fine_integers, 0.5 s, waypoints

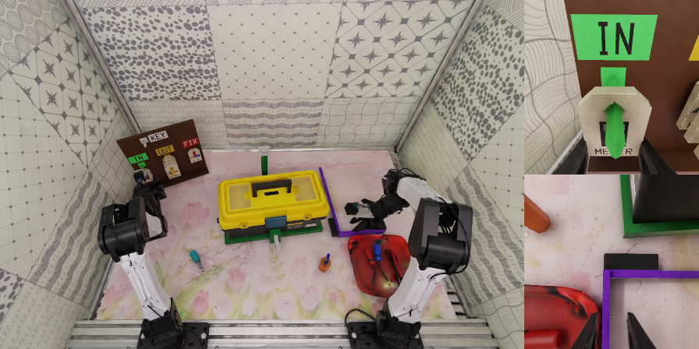R 321 -279 65, -6 54 -84, 100 8 -2, 28. L 503 488 98, 91 39 -10, 40 -92 0, 45. Camera -107 29 895, 62 2 -78, 0 -100 -2
32089,-27862,6503,-18078,-19521,-5125,2847,50279,48826,9801,-21023,-4377,-19057,4519

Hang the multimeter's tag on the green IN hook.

32088,-27862,6504,-18074,-19505,-5108,2760,51893,49588,9657,-21024,-4436,-18951,0
